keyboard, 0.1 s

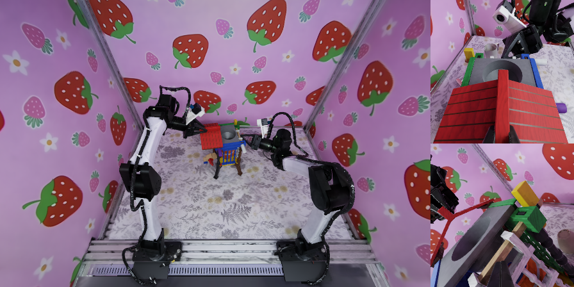R 130 630 567, -90 0 44, 34 65 68, 0. L -55 560 548, 89 44 13, 15 -1 -99, 12. Camera 882, -1 77 64, 100 1 0

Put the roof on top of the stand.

L> d2 x12
